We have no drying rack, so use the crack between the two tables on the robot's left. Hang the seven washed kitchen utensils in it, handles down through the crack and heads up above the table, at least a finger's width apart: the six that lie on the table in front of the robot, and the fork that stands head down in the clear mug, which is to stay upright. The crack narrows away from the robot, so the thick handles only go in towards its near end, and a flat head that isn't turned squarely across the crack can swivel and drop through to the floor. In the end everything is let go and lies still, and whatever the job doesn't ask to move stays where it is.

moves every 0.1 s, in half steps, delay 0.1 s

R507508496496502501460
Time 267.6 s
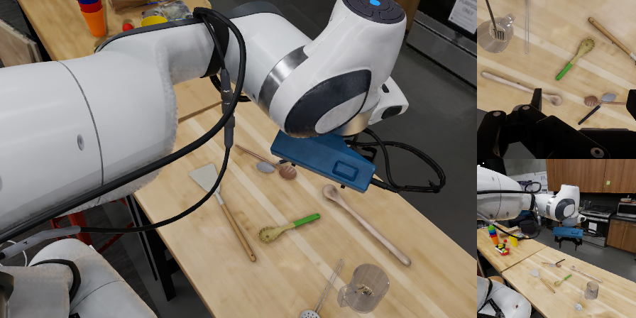C549 R534644364499599513413493549089e438567285

R512514493491504505460
R539546477475510513460
R566574462458516522460
R601606446438522533466
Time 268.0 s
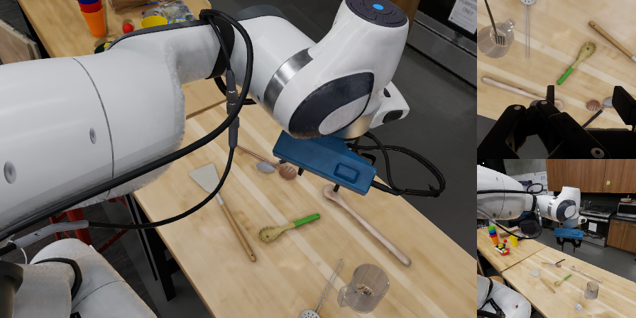C549 R536649362496600506415493552055e444566291

R627628439426526542477
R643642437418526549486
R653650438417528553500
R647638446423524554500
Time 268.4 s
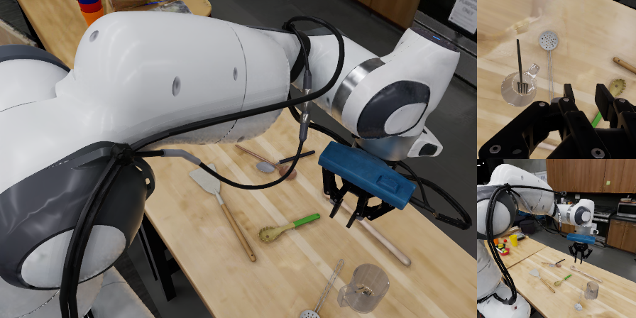C549 R550668351473593475423495563032e468568313

R638626453429522550500
R608590469446516539500
R583554484464510526500
R555516496479504514500
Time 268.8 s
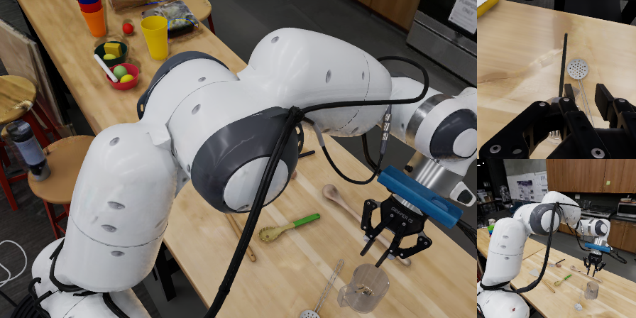C549 R565687344451574454430499572031e495584335

R534488503489502507500
R521474503
R515472500
R510480497
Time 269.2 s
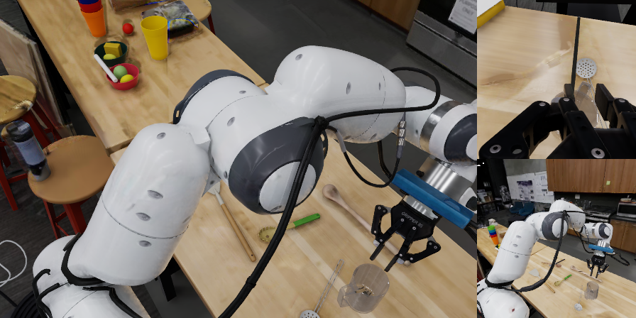C549 R568687345449571451431500572031e501592339

R507486496
R505492495
R505496497
R503500497
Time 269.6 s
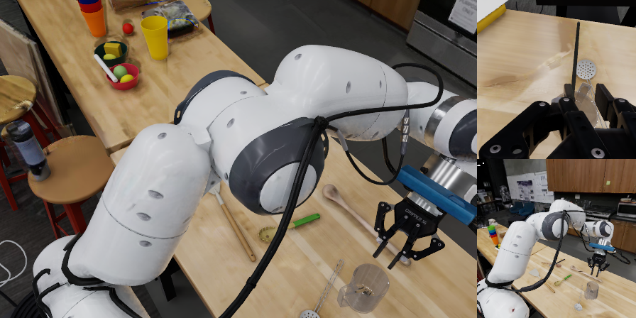C549 R569685344448570451431500573031e502592339

hold
hold
hold
hold
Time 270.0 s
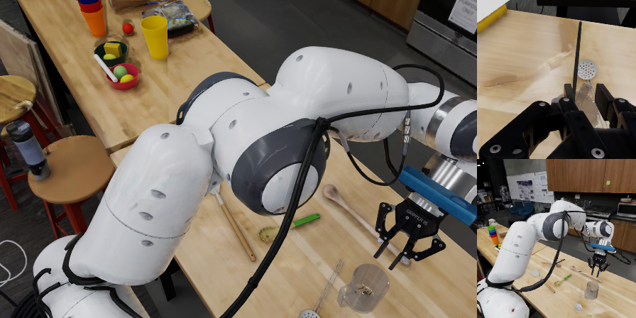C549 R569686344448570451431500572031e502592339

hold
R493500496
R486504493499498498500
R467520478499494498500
R447538465499492498500
R436556453501494498500
R429566451503494497500
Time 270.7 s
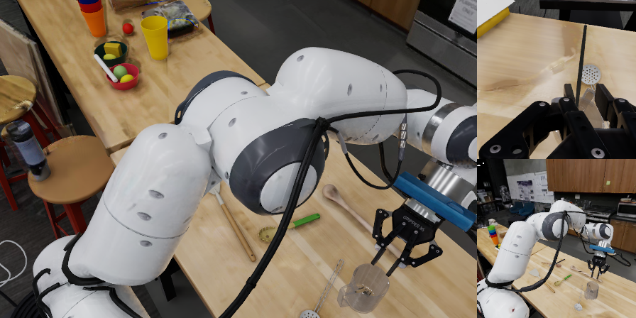C549 R566690340448568448429500571031e501591338

R434558456505496497500
R443546464505498495500
R456528476504498493500
R470516487506500492500
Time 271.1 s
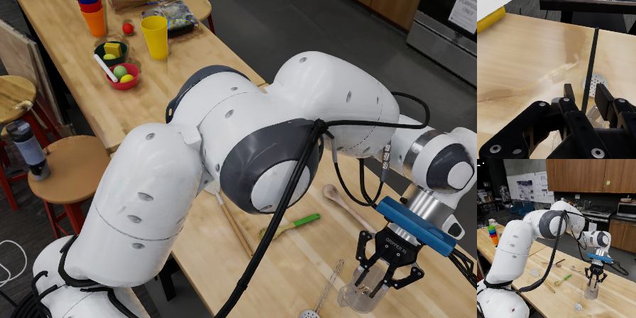C549 R559698334448567447428499570031e499588337

R478506496504500493500
R483502498504500493500
R486502502504500493500
R488502501504500493500
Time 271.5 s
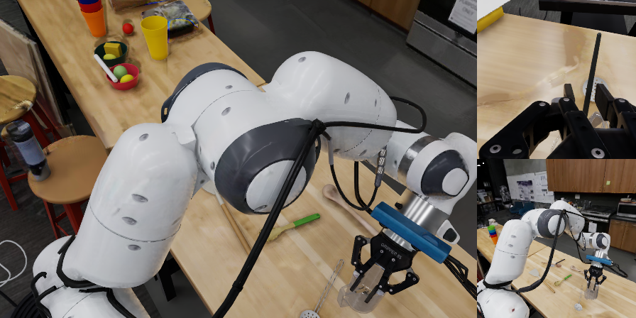C549 R558698333448568448428499570031e498587336

R488504501504500493500
R486502502502500493500
R487500499
R490500501
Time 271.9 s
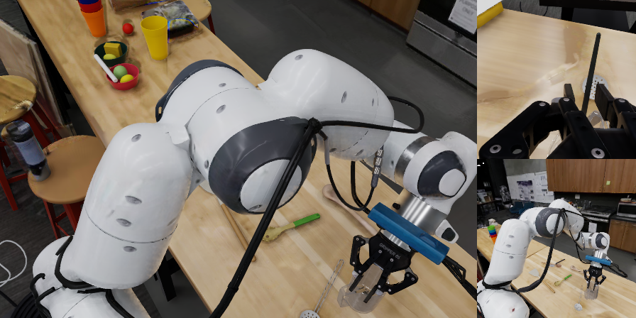C549 R557698334450570449428499569031e497585335

R496500499
hold
R504502499
R504502499
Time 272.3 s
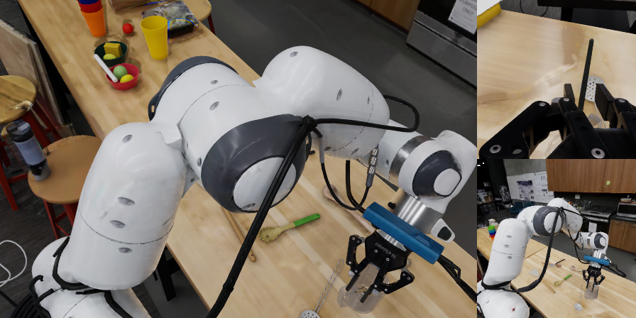C549 R556698333451571449428500570031e495584335

R504502501
R504502501
R504502501
R504502501
R504502501
R504502501
R504502501501500502468
R504502501501500502468
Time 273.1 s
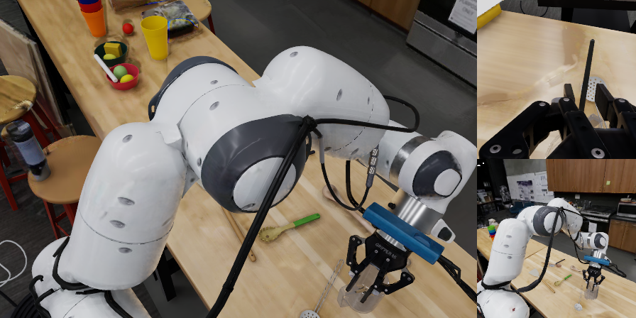C549 R556698333451571449428500570028e495584335

R502502501501500502472
R502502501501500502482
R500500500501500502493
R500500500501500502494
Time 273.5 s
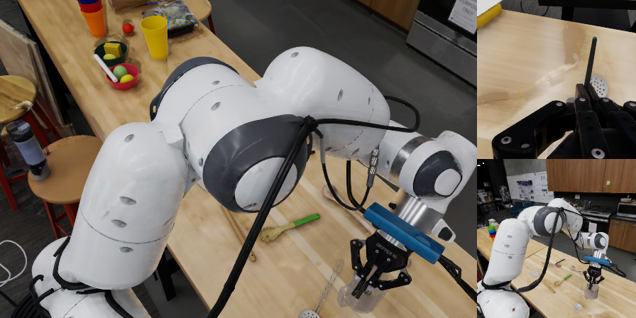C549 R557698334451571449428501570006e496584335

R500500500501500502494
R498500501501500502494
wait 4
R498494499
R495488497
R489460490
R484432486
R478398479
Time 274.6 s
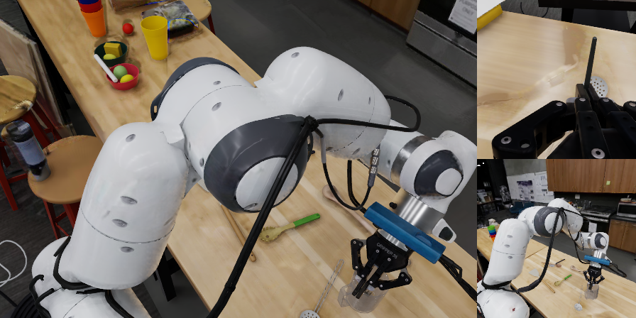C549 R556697333450570449429500570006e495583334

R472372472
R467358471
R463354471505498495494
R466360482514494484494
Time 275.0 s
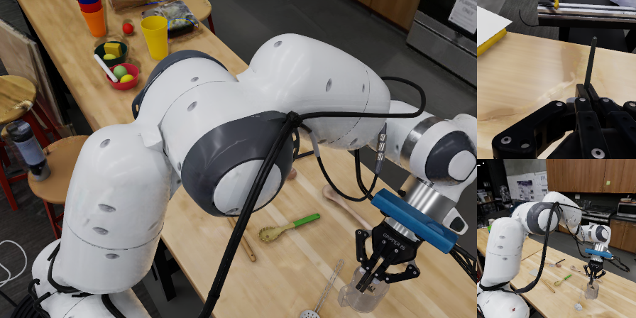C549 R555679330449569449429500571006e489578329

R469368494524492475494
R481378528537474467494
R488388557544458463494
R500414587550436464494
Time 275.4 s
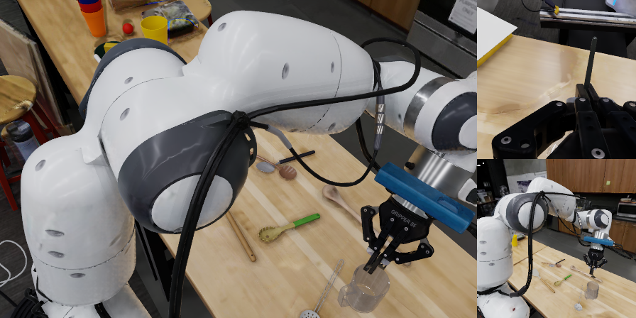C549 R555661333461581457424499566006e477570320

R508438606549422466494
R512466613550412472494
R514488614550406476494
R516510614552404484494
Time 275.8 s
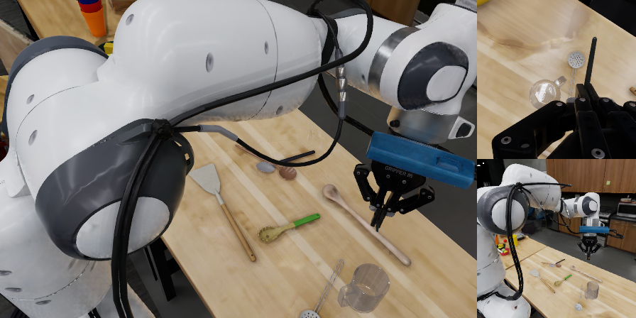C549 R559652350488595470405498530006e466565312

R516524614553406490494
R512560615553410498494
R512588613552414503494
R510626601547422506494
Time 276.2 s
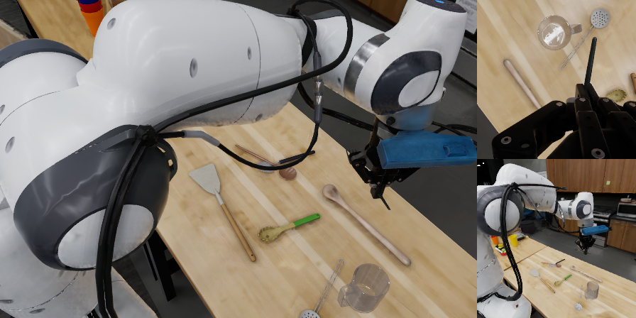C549 R563659367499600492401498484006e465565312

R514654591539430508494
R515676581534440510494
R516684574529446509494
R516688568525452508494
